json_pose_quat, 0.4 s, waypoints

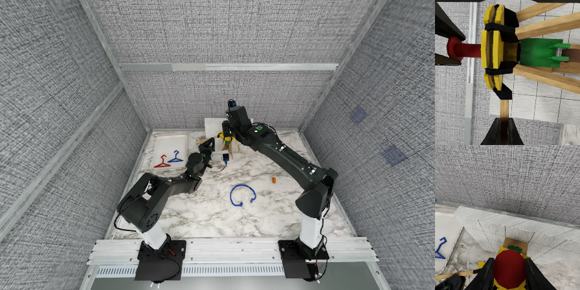R 472 9 317, 85 19 -50, 22 -98 1, 34. L 440 91 237, 93 -35 11, 9 -8 -99, 10. Camera -57 67 796, 64 0 -77, 0 -100 0
{"right": {"position": [0.472, 0.009, 0.317], "rotation": [0.050, -0.859, -0.099, -0.499], "gripper": 0.034}, "left": {"position": [0.440, 0.091, 0.237], "rotation": [0.412, -0.392, 0.540, -0.621], "gripper": 0.010}}

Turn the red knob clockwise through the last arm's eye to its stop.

{"right": {"position": [0.473, 0.005, 0.315], "rotation": [0.042, -0.861, -0.096, -0.498], "gripper": 0.051}, "left": {"position": [0.437, 0.085, 0.237], "rotation": [0.406, -0.387, 0.545, -0.624], "gripper": 0.028}}
